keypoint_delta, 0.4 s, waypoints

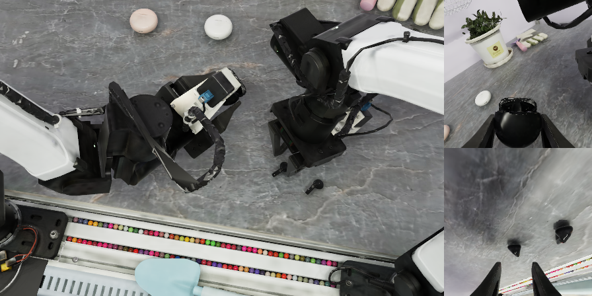R 96 658 299, -23 96 -13, 46 -1 -89, 37. L -4 597 379, 64 25 72, 62 38 -68, 49. Camera 695, 0 90 44, 100 0 0

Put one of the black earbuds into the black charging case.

R504525504498500505502501497 L500500500473484529526516471
